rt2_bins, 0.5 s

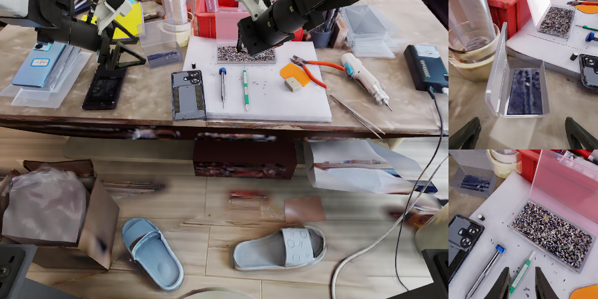R 430 -36 95, 56 39 -73, 57 -82 -1, 28. L 498 224 41, 33 -79 -52, -92 -39 1, 92. Camera -86 4 417, 60 1 -80, 1 -100 0

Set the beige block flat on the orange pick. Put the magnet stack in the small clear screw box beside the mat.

0 104 75 122 105 165 110 141 107 131 141 139 135 162 60
